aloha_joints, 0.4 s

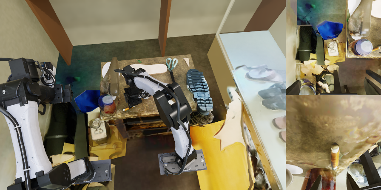R joints 29 118 87 -56 -19 101, 325 12 51, -11 32 -94, -95 -31 0, 35. L joints 12 77 98 -85 6 11, 270 269 309, 45 -1 -89, 0 -100 1, 92. Camera -83 -43 896, 47 -3 -88, -10 -99 -2
[0.203, 1.340, 1.716, -1.492, 0.102, 0.186, 1.00, 0.500, 2.060, 1.522, -0.978, -0.334, 1.765, 0.38]

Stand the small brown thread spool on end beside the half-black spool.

[0.203, 1.340, 1.716, -1.492, 0.102, 0.186, 1.00, 0.503, 2.072, 1.507, -0.963, -0.326, 1.766, 0.37]
